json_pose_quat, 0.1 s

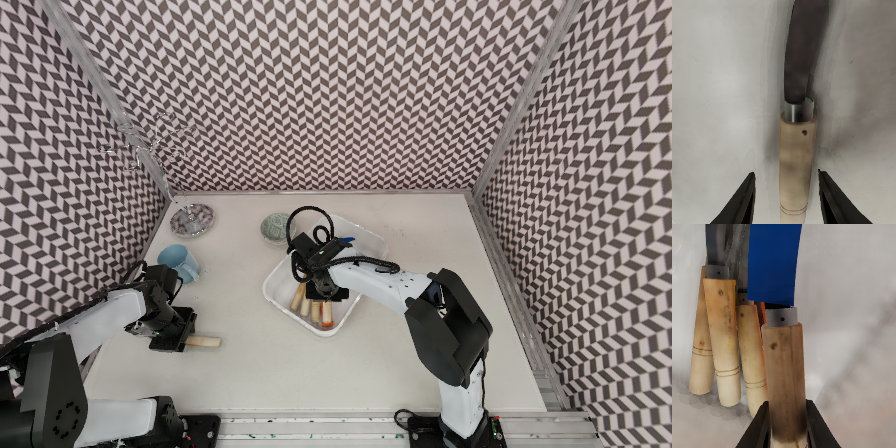R 301 -27 82, 22 2 -98, 0 -100 -2, 23. L 197 336 29, -3 -1 -100, 100 -6 -3, 45. Camera -41 -58 798, 63 1 -78, 0 -100 -1
{"right": {"position": [0.301, -0.027, 0.082], "rotation": [0.013, -0.994, 0.000, -0.109], "gripper": 0.023}, "left": {"position": [0.197, 0.336, 0.029], "rotation": [0.007, -0.729, -0.684, 0.013], "gripper": 0.045}}

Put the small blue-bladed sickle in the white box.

{"right": {"position": [0.300, -0.027, 0.059], "rotation": [0.005, -0.995, -0.003, -0.100], "gripper": 0.000}, "left": {"position": [0.203, 0.336, 0.022], "rotation": [0.002, -0.733, -0.681, 0.002], "gripper": 0.046}}
